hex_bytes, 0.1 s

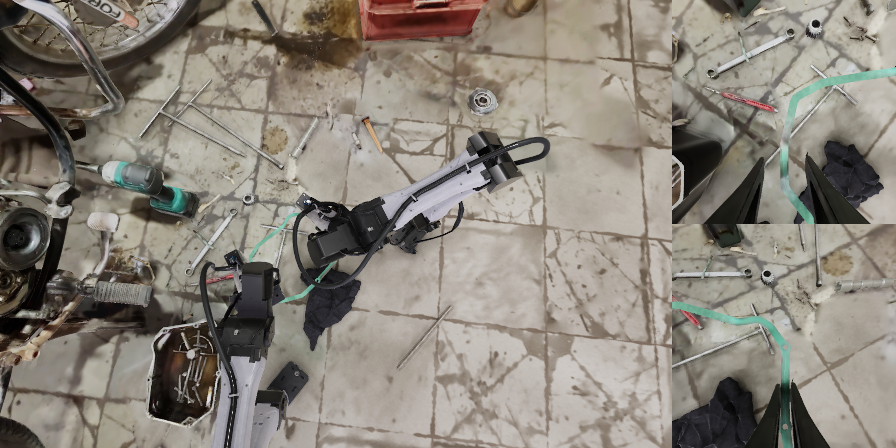R -37 826 180, -46 81 35, 58 -2 82, 8. L -187 824 31, -22 90 38, 87 0 50, 39. Camera 964, 0 98 21, 100 0 0

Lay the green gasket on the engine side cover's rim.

800800800800800800FFF7FC7FF8048077FF800908
